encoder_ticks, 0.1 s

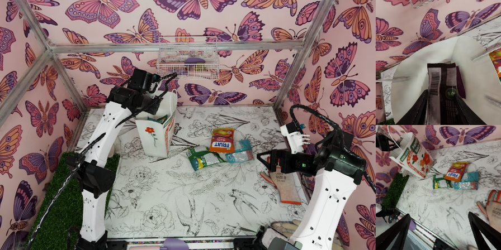R joints -34 66 83 -90 -49 -35, 223 -303 315, 59 52 -62, 30 -85 -42, 94. L joints -25 123 141 -68 -8 6, 496 111 286, 63 -13 -76, -39 -91 -16, 40. Camera -112 -30 898, 63 -1 -78, -2 -100 0
1664,2798,2995,1028,1490,1655,94,1768,3451,3655,1273,1957,2111,40

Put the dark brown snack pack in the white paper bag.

1664,2798,2995,1028,1490,1655,94,1762,3498,3637,1322,1961,2063,36
